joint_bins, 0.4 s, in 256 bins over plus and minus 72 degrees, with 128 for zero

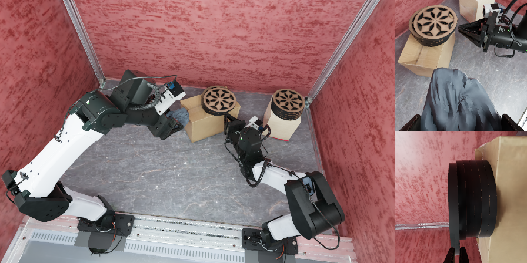R joints 28 85 35 45 5 91, 397 -112 213, 92 38 -8, -7 -3 -100, 6. L joints -40 78 103 -68 7 6, 246 69 363, 47 -55 -69, -76 -65 0, 74. Camera -159 -31 904, 56 3 -83, 10 -99 3

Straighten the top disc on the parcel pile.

128 128 128 128 128 128 14 128 128 128 128 128 128 86
